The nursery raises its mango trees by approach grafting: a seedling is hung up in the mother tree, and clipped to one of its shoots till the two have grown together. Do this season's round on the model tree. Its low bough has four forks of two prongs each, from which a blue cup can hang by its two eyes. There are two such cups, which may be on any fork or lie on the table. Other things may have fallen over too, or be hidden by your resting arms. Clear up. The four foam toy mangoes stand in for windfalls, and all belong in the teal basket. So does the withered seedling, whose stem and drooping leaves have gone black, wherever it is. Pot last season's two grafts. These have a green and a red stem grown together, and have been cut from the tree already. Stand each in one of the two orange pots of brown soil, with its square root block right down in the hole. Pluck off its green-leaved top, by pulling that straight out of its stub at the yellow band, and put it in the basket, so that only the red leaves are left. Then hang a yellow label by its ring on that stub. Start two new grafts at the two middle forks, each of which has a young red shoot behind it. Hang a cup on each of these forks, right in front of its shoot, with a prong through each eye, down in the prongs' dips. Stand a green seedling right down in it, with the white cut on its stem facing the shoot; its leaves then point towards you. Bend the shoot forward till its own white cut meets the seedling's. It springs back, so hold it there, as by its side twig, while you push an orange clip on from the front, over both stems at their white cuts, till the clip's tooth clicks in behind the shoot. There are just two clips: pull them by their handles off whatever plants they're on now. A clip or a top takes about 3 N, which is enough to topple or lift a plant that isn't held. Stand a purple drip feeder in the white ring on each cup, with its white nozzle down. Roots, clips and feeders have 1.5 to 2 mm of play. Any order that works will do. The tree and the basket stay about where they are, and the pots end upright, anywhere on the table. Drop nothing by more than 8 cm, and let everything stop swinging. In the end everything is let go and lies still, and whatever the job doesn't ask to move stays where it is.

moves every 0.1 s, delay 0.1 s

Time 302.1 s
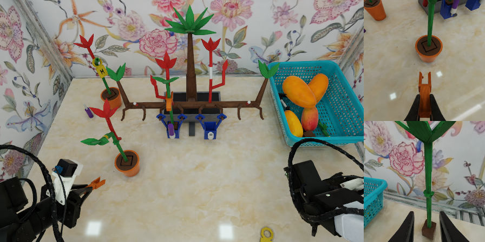C553 R608640299596513526526502404029 L433643304535568565588499453013

R502506495494500498500
R502506495494500499500
R502506495494500499500
R502506495494500498500
R502507495493500498500
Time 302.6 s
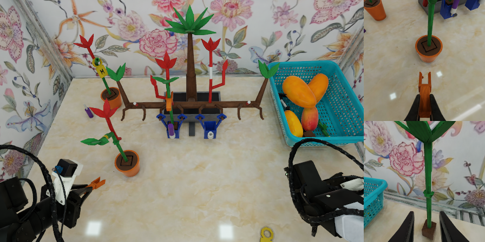C553 R608640299595513527527502404029 L433643304535568565588499453013

R502507495493500498500
R502507495493501498500
R502507495493501499500
R506506507495497500500
R510504520499493502500
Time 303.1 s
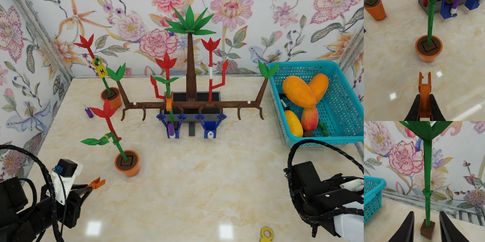C553 R608641298596513526526499404029 L433643304535568565588499453013

R518508518498493502500
R521509519496493501500
R521511514493495500500
R518510510493496500500
R508505511495494500500
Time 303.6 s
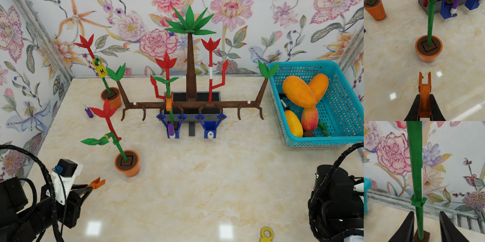C553 R618645298596515522523497403029 L433643304535568565588499453013

R503505509496494501500
R499507507496494501500
R498508506496495501500
R499504505498497501500
R499501504499498500500
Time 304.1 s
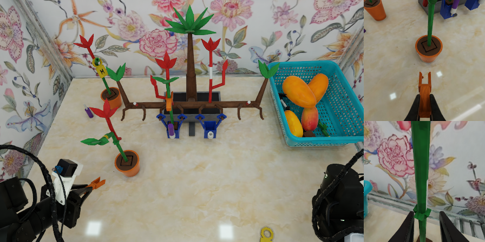C553 R619644299596514524524497403029 L433643304535568565588499453013

R499501504
R499501504
R499502504
R499502504
R499502504
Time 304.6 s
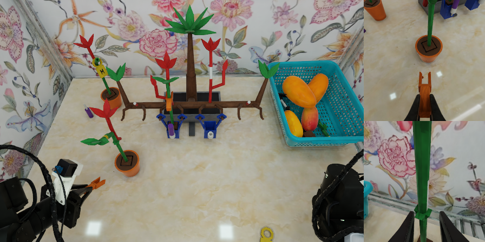C553 R619644299596514524525497403029 L433643304535568565588499453013

R499502504
R499502504
R499502504
R499502504
R499502504
R499502503
R499502503
R499502503
R497499508501496501500
R495497513503495501500
R496497512502495501500
R496498511502495501500
R496499509501495501500
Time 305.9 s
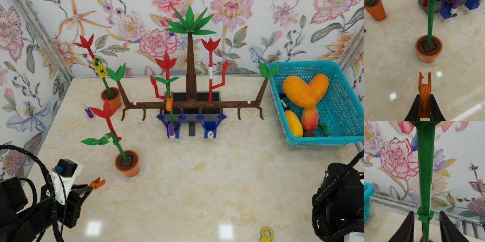C553 R619643300596513525525499403029 L433643304535568565588499453013

R497500508500496501500
R498502504499498501500
R500503499499500500500
R500503500
R500502500
R500503500
R500503500
R500503500
R500503500
R500503500
R499503500
R499503500
R500503500
R500503500
R500503500
R499503500
R499503500499499501471 L495495504505497504490
R500503500498499501471 L490491508509494507490
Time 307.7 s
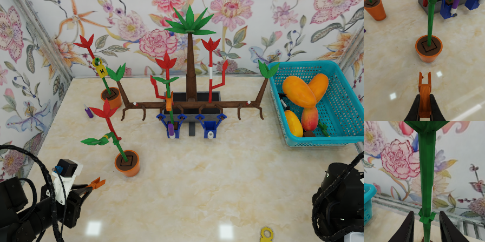C553 R619642301596513525525499403014 L433643304535567565588500453013

R500503500498499501487 L486476512518492512490
R500503501499499501487 L485465514524491515490
R499503502499499501488 L484452514530490516490
R499503502 L483444513533488515490
R499503502 L483437511536487512490
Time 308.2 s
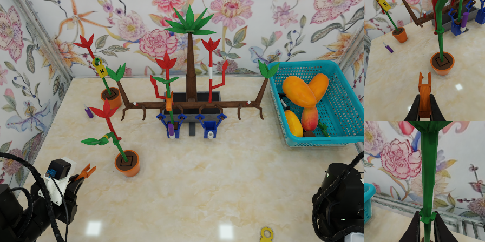C553 R619642300596513525525499403014 L430630307520547586589528464013

R499503501 L484431508538487510490
R499497501494498501490 L487426504540487505490
R498491500489497502490 L489422501541489501490
R494469507494493502490 L498425497541494495490
R488453515499489502490 L504428493539498491490
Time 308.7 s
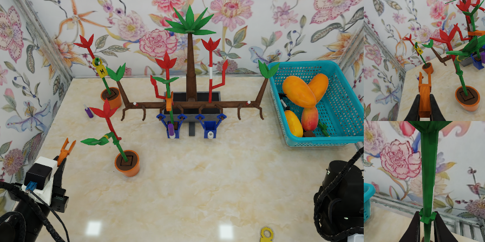C553 R619637300596515525526497403014 L429606309511504599589544488013

R471453525503479503490 L518439492534507487490
R455460534504470503490 L526447491529513484490
R442471538502463503490 L533461491521518481490
R438476540501462503490 L538471492515522480490
R432474541503461503490 L543485496506524479490
